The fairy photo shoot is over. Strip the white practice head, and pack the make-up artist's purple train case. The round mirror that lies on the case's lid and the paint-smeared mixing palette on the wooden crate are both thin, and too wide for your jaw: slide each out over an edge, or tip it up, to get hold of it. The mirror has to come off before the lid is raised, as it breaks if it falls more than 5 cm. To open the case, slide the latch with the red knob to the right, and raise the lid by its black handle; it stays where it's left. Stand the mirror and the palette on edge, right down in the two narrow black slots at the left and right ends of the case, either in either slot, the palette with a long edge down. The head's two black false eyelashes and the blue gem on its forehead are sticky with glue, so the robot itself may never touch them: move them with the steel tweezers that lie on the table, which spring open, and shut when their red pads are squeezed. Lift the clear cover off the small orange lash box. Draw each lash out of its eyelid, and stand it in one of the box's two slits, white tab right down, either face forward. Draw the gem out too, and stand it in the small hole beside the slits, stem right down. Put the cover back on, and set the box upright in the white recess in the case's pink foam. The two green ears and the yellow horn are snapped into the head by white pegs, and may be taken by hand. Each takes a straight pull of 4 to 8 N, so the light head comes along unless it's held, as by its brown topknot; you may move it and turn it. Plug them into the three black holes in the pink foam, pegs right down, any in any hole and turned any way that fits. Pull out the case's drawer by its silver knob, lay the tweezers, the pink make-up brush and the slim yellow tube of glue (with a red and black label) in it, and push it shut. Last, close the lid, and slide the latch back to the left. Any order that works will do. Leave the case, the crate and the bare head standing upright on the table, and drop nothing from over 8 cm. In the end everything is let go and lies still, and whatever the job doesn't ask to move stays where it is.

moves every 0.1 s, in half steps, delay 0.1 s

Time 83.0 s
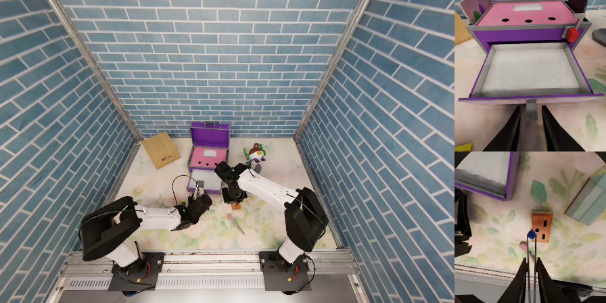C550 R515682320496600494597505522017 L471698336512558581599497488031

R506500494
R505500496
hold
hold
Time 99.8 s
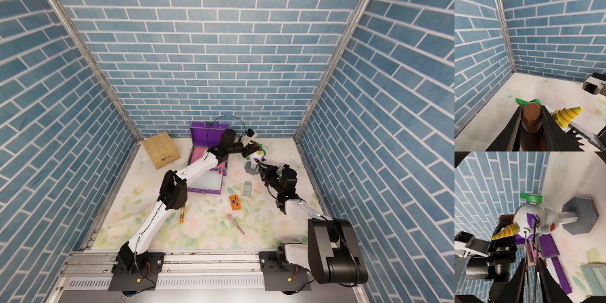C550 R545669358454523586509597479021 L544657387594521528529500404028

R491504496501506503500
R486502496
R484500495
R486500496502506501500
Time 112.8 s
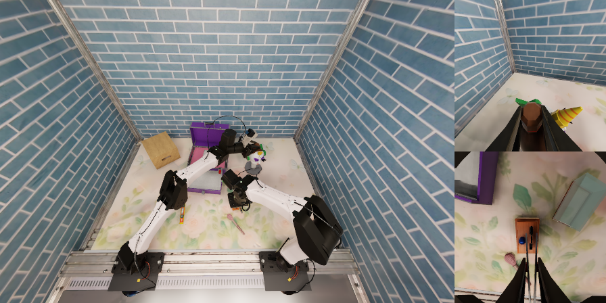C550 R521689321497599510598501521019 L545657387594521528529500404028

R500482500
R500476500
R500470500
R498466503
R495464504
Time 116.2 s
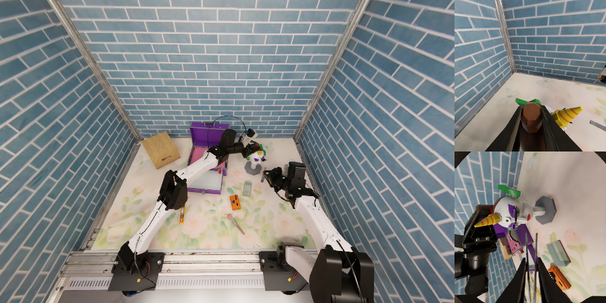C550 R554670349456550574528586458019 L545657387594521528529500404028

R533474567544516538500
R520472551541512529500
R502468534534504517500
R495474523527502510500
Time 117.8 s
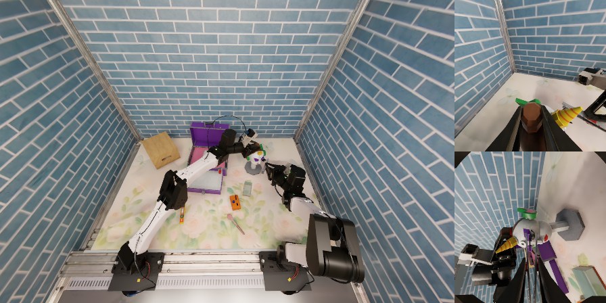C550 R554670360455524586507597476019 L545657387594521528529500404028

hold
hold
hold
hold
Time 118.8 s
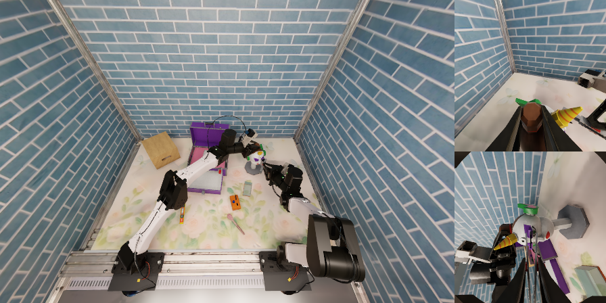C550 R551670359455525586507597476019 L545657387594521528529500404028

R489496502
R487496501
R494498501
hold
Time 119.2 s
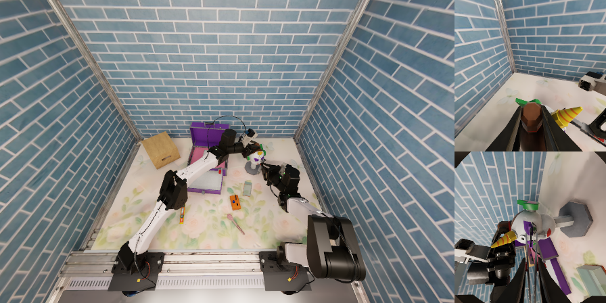C550 R548670359455525586507597476019 L545657387594521528529500404028

R503496502
R503496502
R502496501
hold
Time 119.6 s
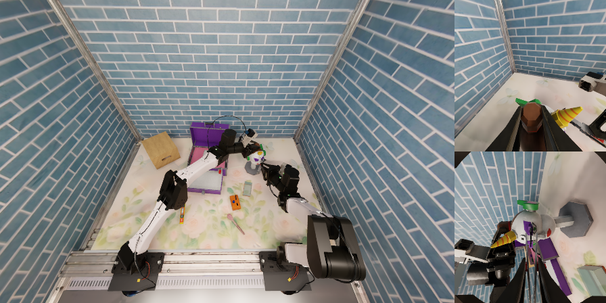C550 R548670359455524586507597476019 L545657387594521528529500404028

hold
hold
hold
R500496500
R500496500
R500496500
R500496500
R500496500
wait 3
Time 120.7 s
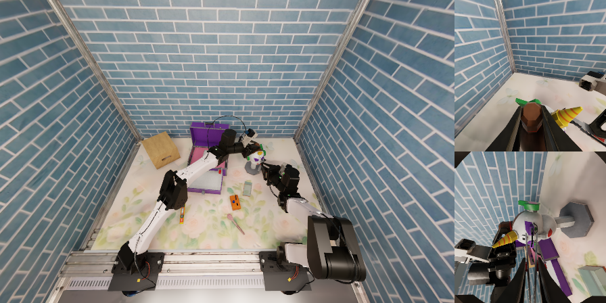C550 R549670360456524586507597477019 L545657387594521528529500404028

hold
R500500500501500498490
R500500500501500498490
R500500500501500498494
hold
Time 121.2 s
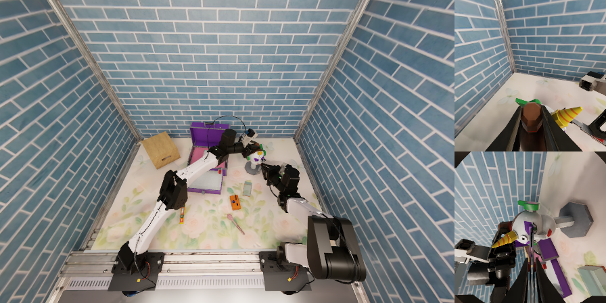C550 R549670359456524586507597476011 L545657387594521528529500404028

hold
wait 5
R504494493
R509492487
R511490483500502500500
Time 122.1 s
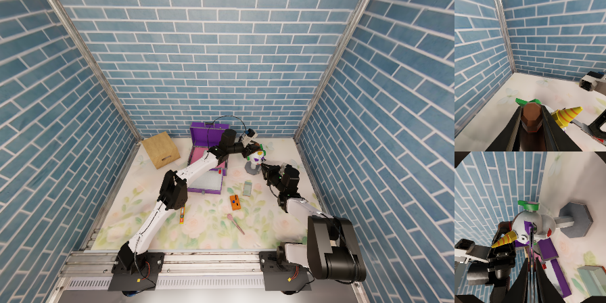C550 R549670359456524586508597477011 L545657387594521528529500404028

R509490482
R511492483
R512500482
R511514479492500502500
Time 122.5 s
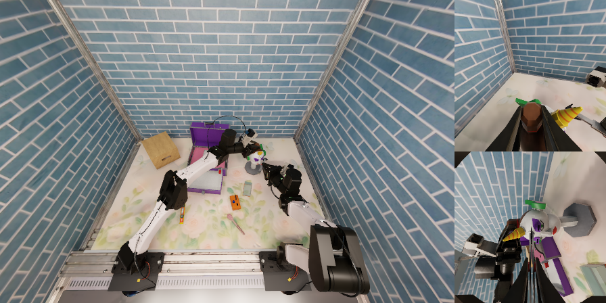C550 R549666357457521588508598481011 L545657387594521528529500404028

R508524481489498502500
R504526486487498501500
R502528489486498503500
R501526491488498504500
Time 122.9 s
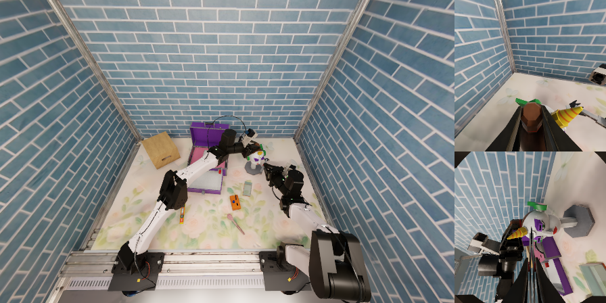C550 R551665356458520588509598482011 L545657387594521528529500404028

R501524491489498502500
R501522491489498502500
R500520493491498503500
R499514494493498503500
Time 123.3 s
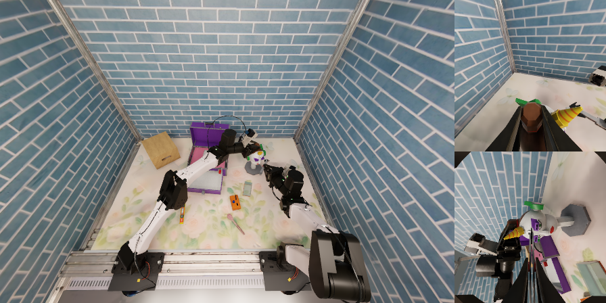C550 R551667355457522588508597479011 L545657387594521528529500404028

R499508497
R501504498
R500502500
hold
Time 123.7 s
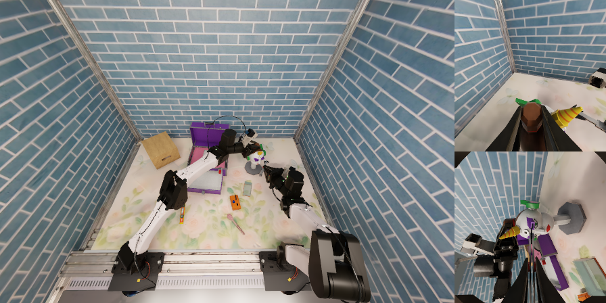C550 R551668355456524587508597477011 L545657387594521528529500404028

hold
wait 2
R504488483498500499500 L500500500500500500514
R507478467 L500500500500502500511
R493482452490492489500 L500500500500502500508
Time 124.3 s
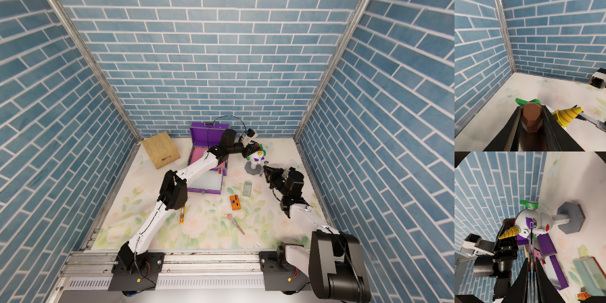C550 R551667354456524587508597477011 L545658387593522528529499404035

R479498448484484480500
R457522441471474464500 L501496498
R445530438463466454500 L503494499
R432528428461456442500 L483472494
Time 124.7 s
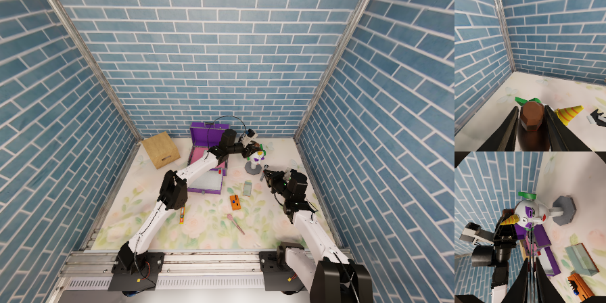C550 R548666345453534581518594471011 L544658387593522528529499404039

R436536418459454431500 L463452488
R443550411460450422500 L439448477
R453558407461448417500 L424428474505498496500
R463564410466446413500 L420430465508496495500
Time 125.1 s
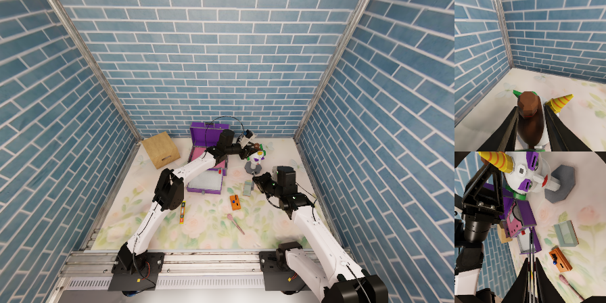C550 R536667335447560560552579467011 L539658384593527526529495404039

R470564414468442413500 L426442459510494495500
R474558419475440413500 L429468447508494498500
R480550425481438416500 L429484444506492502500
R481546430487436418500 L421492442505488503500
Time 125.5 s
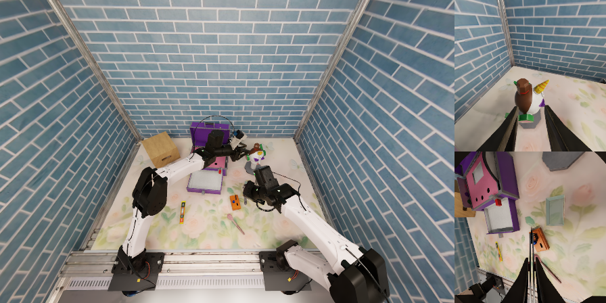C550 R527674323459585533586548481011 L528653375592528528530495405039

R485544435488434419500 L414492442507486504500
R494546451492446431500 L406492439507484504500
R504546464496456443500 L403494437508482505500
R516542482501476462500 L398504434507480507500
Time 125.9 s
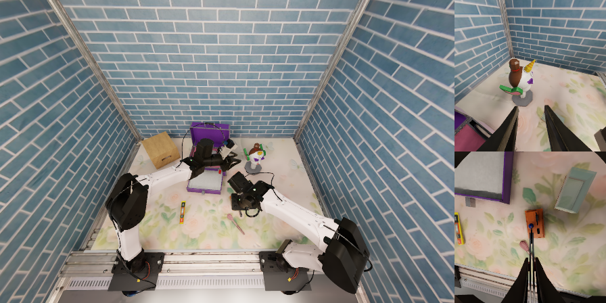C550 R520682313484598515598514513011 L513655360589534531535493407039

R518538495504486476500 L397512431505480508500
R520528499504494483500 L397520431505480508500
R518518502501496487500 L396524433503482509500
R512508503502498489500 L396530433503482509500
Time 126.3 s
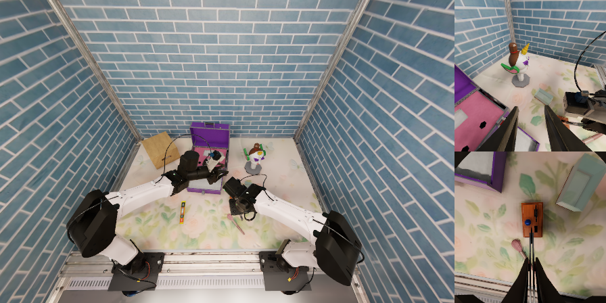C550 R521686313490598514598507518011 L499658348585538536541494409039

R511504502504498491500 L397532431502482511500
R511502502504498491500 L396542428500482514500
R512504500501498491500 L396548425497482515500
R510504499501498491500 L397568427496482517500
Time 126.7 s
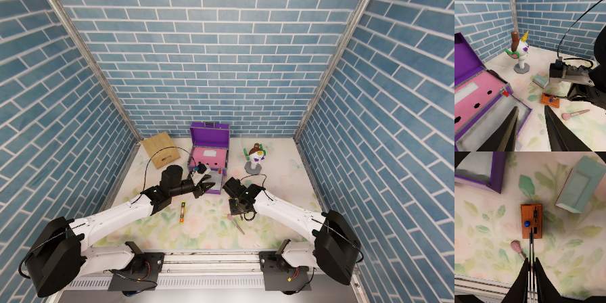C550 R521686313491598516598506518011 L484660334582540542547496412039

R509504497500498493500 L397584427492482519500
R508502495 L403586433492482519500
R505500496 L406578435492484519500
R505500496 L435556460493488515500
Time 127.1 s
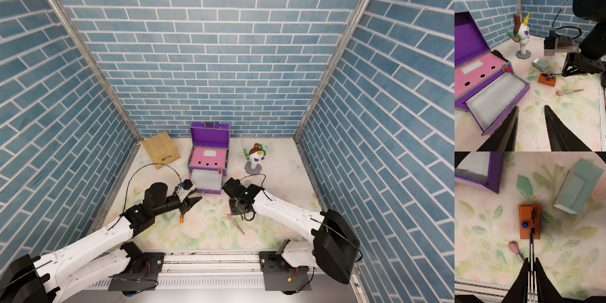C550 R522686313494598516598503519011 L468669320576545547554498416039

L460542481494492513500
L479536499492494512500
L486536500493494510500
L487530501496494509500
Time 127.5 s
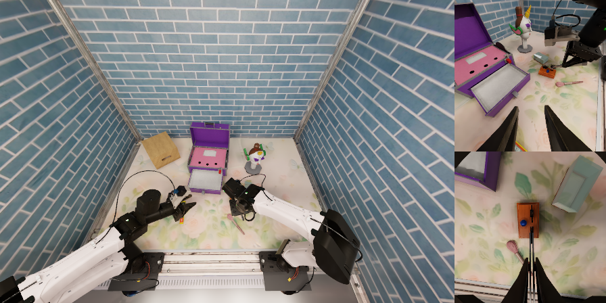C550 R523686313495599516598502519011 L464671317574547548555498417039

L487522501498496506500
L490520501498496506500
L493514500
L496506500
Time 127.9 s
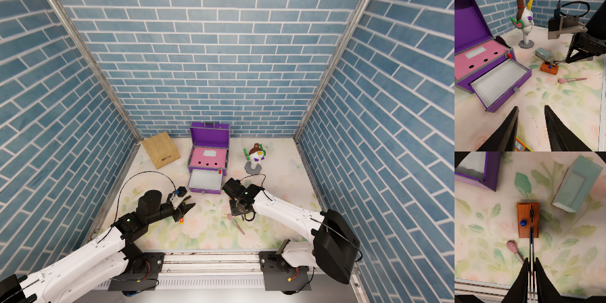C550 R523686313495599516598502519011 L463673317572550548557498418039

hold
hold
hold
hold
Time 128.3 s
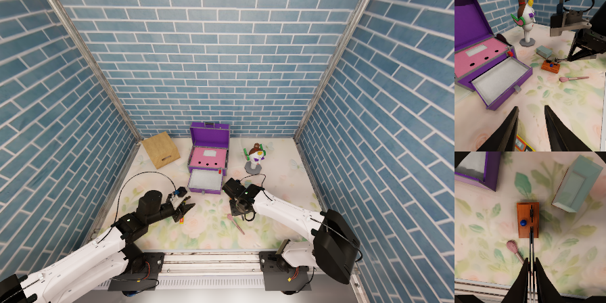C550 R523686313495599516598502519011 L462674317571551549558499418039

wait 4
R500502500
R502504501498502499500
R503506502
R503510499497502498500
R503512499495500497500
R503516499493500496500
R503512499495500497500
R501508498
R500504500
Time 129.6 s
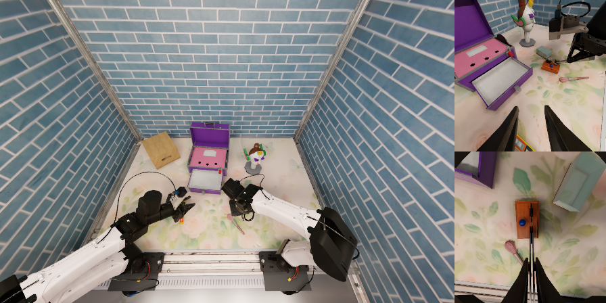C550 R523688313496599514598501519011 L462674317571551549558499418039

hold
hold
R500504500
R500504500
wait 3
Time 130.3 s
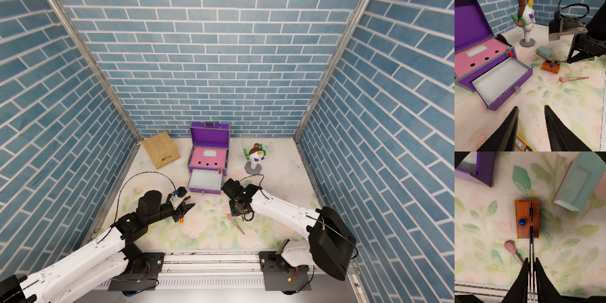C550 R523688313497599513598501519011 L462674317571551549558499418039

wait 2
R500498496
R501498491
R501498491
R500498493
R502498494
R502498494
R503502495
R504508498
R504508498
R502506497
R499504497
R499504497
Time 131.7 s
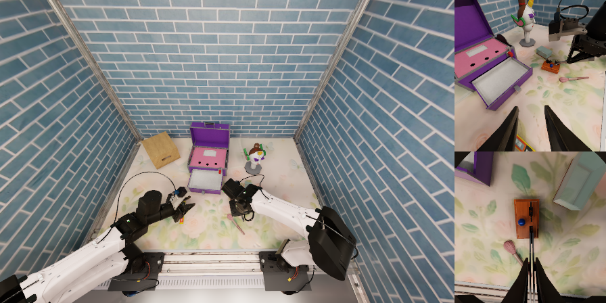C550 R523689312497599513598501519011 L462674317571551549558499418039

R501504498
R501504498
R501504498
hold
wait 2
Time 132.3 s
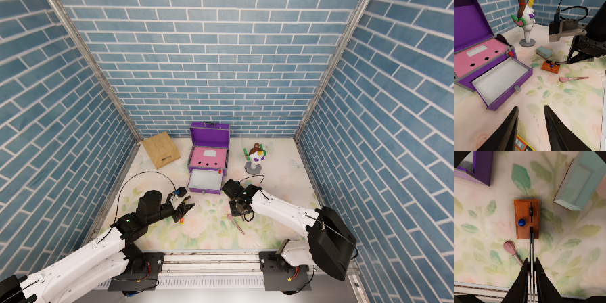C550 R523689313496599513598501519011 L462674317571551549558499418039

hold
R501500498500502500507
R501500498500502500507
R501500498500500500505
hold
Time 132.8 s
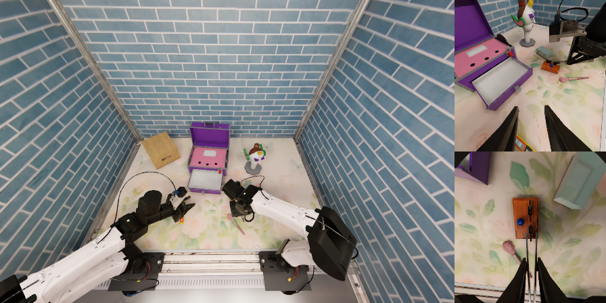C550 R523689312497599513598501519018 L462674317571551549558499418039

hold
R499496502
R499490502
R499482502
R499476502
R498470503
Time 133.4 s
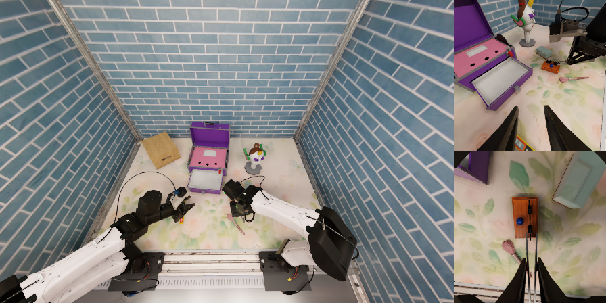C550 R524689312497599513598501519019 L462674317571551549558499418039

R494464506
R494462506
R495470504
R496480502
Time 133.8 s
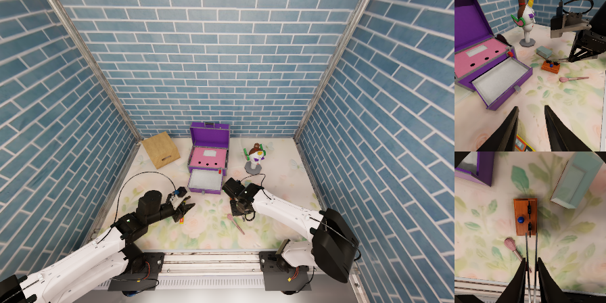C550 R524686312497599513598501519019 L462674317571551549557499418039

R496486502
R495488504
R495488504
R494488506
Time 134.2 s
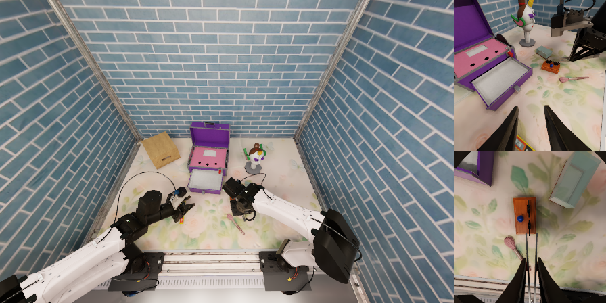C550 R524685312497599512598501519019 L462674317571551549557499418039

R494488506
R495492504
R499496502
hold
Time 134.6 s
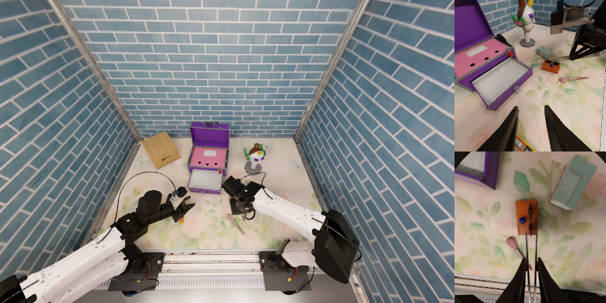C550 R523684312496599513598501519019 L462674317571551549557499418039

hold
R499480502 L491512496481482504500
R498458503 L478522493460462507500
R488456511501492503500 L465530492445442512500
R481464514500484504500 L454532497438430515500
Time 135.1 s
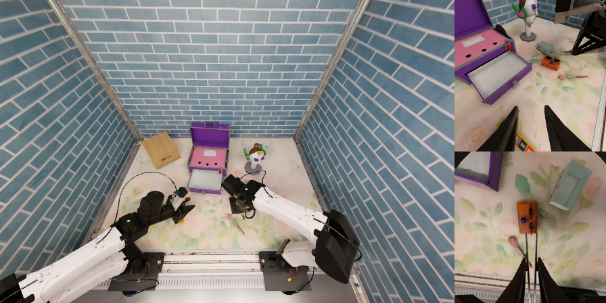C550 R522680313496599514598502519019 L462676315567557548563492422039

R454482534496460507500 L444546497438420522500
R424490558493440510500 L435558494438414526500
R398500580496424517500 L430562490447408530500
R389508588500414522500 L426560490457404534500
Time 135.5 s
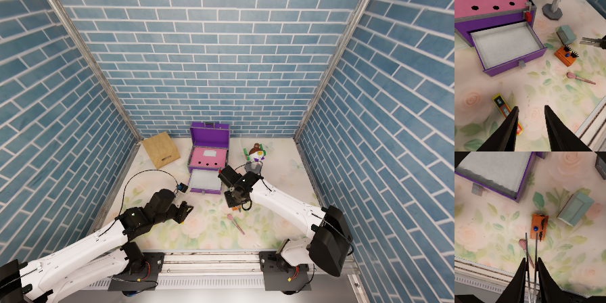C550 R514674320489599512593506536019 L458681312546577545584479451039

R382510586507408526500 L424564489469402537500
R378510590512406529500 L423566491477402540500
R375514590520406532500 L435564498489424531500
R375520590524406532500 L449558505498448522500
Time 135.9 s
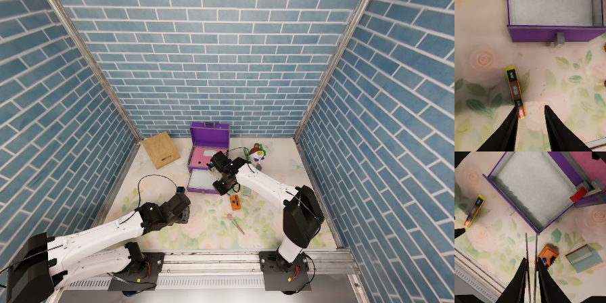C550 R498675336475597507570513571019 L451692308513591540599489492039

R376526592530406534500 L466532509507468512500
R375530593534408536500 L476520508506482509500
R395532577532422532500 L482506510507488507500
R415534562526434529500 L483504508506492509500
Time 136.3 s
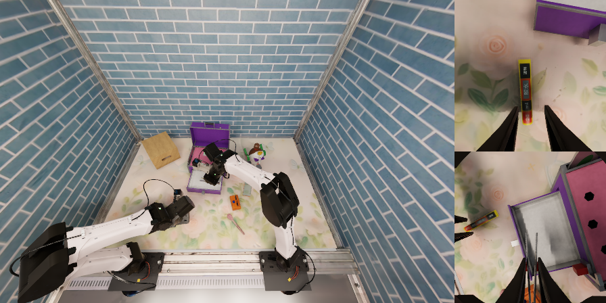C550 R479679351460592505532509594019 L448697308504592539600493507039

R446540536517456521500 L481504507505494510500
R464546522511472516500 L481506504505494510500
R480538513504484512500 L483504504503496509500
R487534508499490509500 L486504500500498507500
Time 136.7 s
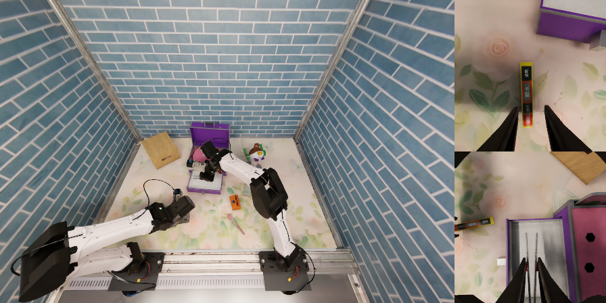C550 R470682358452587505510500599019 L447697309501591542599495509039

R493534503497494505500 L491502499
R496534502495496504500 L495502497
R496532502495498504500 L497502498
R498534503493498503500
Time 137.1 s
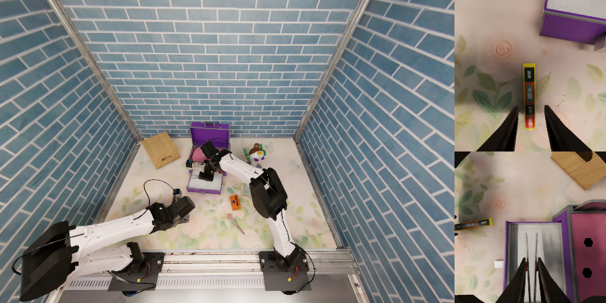C550 R469683358450587505509499600019 L447697309500591542599496510039

R500532500493498503500
R501524498
R499508497
R496496500
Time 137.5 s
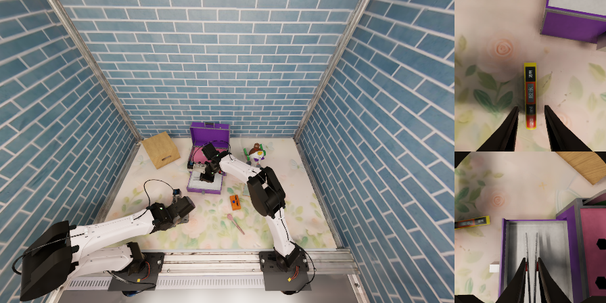C550 R469688358450587502508503600019 L447697309499591542599497510039

R497494501
R500496500
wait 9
L500506504
L497512508
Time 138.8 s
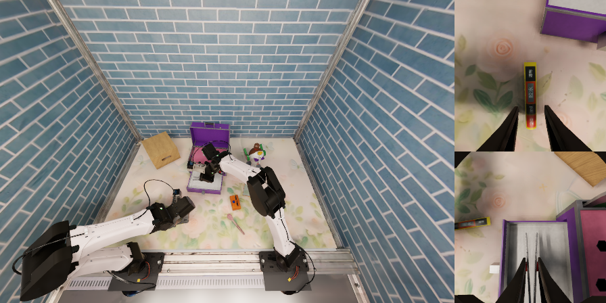C550 R469687358449586502508503600019 L447697309499591541600497509039

L497512508
L495516508503500499500
L494520506
L492522505
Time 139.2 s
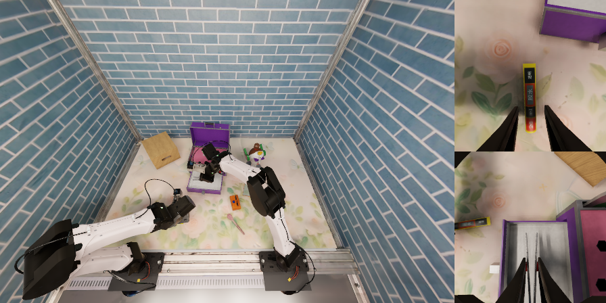C550 R469687358449586502508503600019 L447698310499591541600497509039

L495524504
L497524505
L496524502
L496518502
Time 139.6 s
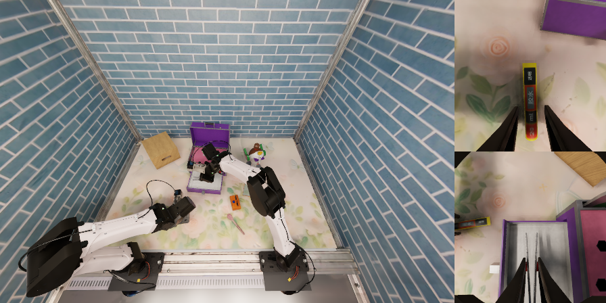C550 R469687358449586502508503600019 L446701310499591541600497508039

L496512502
L496508502
L494506501
L493508500
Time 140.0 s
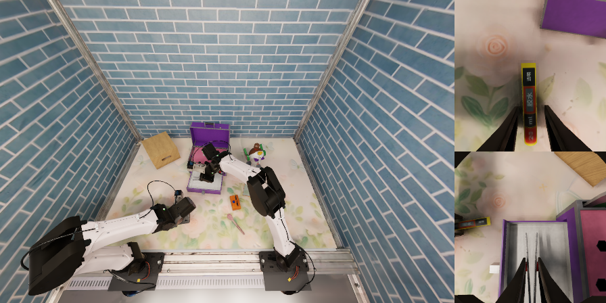C550 R469687358449586502508503600019 L447702310500591542600497508039

L491508499
L493506500499498502476
L494502501500500500476
L499500502500500500487
